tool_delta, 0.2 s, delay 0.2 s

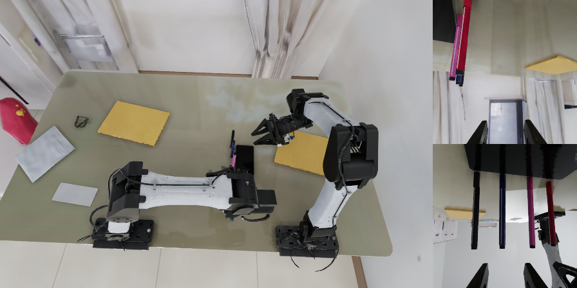R 150 725 432, -82 56 -11, 13 -1 -99, 36. L 9 680 284, -21 64 74, -96 1 -28, 36. Camera 869, 1 87 49, 100 -1 0

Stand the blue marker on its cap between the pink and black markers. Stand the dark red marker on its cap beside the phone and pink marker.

R490499493501498499499 L483520494499500501501
